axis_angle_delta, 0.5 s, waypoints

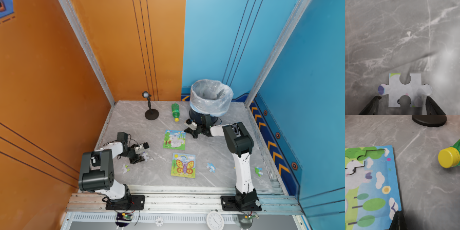R 452 -39 18, 24 83 -51, 96 -27 1, 0. L 259 252 21, 20 -50 -84, -93 -37 0, 55. Camera -122 48 897, 64 1 -77, 1 -100 -1

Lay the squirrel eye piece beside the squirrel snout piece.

right position: -0.4 -0.4 -1.3; rotation: -0.46 0.83 -0.32 2.4
left position: -0.3 0.0 -0.7; rotation: -0.25 0.94 0.22 0.9; gripper: 5.5
